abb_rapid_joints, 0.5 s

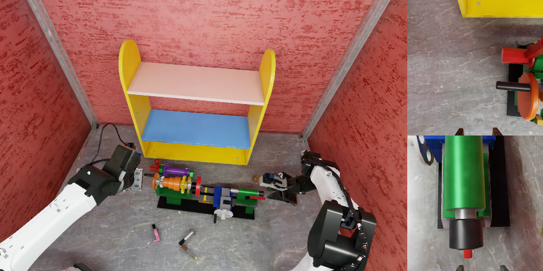R joints -16 102 76 -68 -35 -102, 323 -295 128, 11 56 -82, 99 -10 7, 28. L joints -26 75 69 -53 -18 -22, 312 209 221, 58 6 -81, 3 -100 -4, 22. Camera -60 -33 882, 66 0 -75, 4 -100 3
T_ROB_R: MoveAbsJ [-15.8,101.7,76.2,-67.9,-35.4,-102.4], vmax, fine, tool0;
T_ROB_R: g_MoveTo 28.3;
T_ROB_L: MoveAbsJ [-25.9,74.5,68.8,-52.7,-17.7,-22.2], vmax, fine, tool0;
T_ROB_L: g_MoveTo 22.4;

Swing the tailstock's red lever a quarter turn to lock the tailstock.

T_ROB_R: MoveAbsJ [-15.5,103.2,76.8,-71.4,-34.7,-103.2], vmax, fine, tool0;
T_ROB_R: g_MoveTo 27.3;
